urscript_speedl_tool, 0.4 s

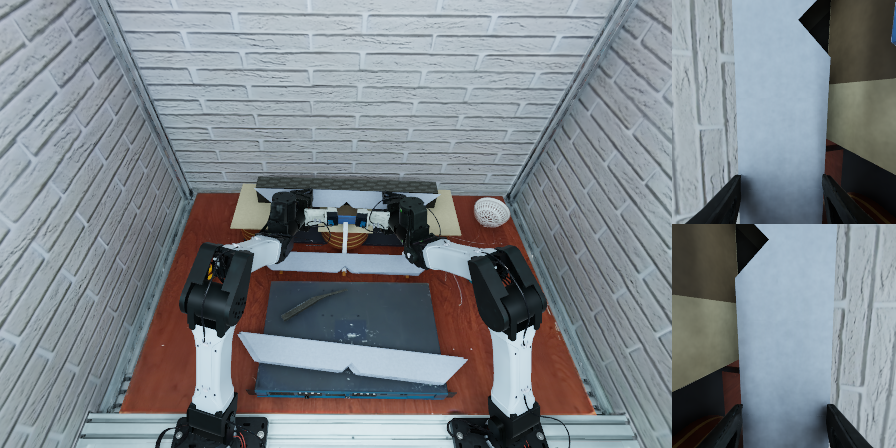R 152 740 683, -26 29 92, 1 -95 30, 59. L -69 741 692, 33 29 90, -1 95 -31, 59. Camera 890, 1 78 63, 100 -1 0

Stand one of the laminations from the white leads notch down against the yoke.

speedl(in_tool([-0.007, -0.019, 0.012, 0.00, -0.01, 0.00]), a=5) # right
rq_move(140) # right
speedl(in_tool([-0.005, 0.019, 0.012, 0.01, 0.00, 0.00]), a=5) # left
rq_move(138) # left
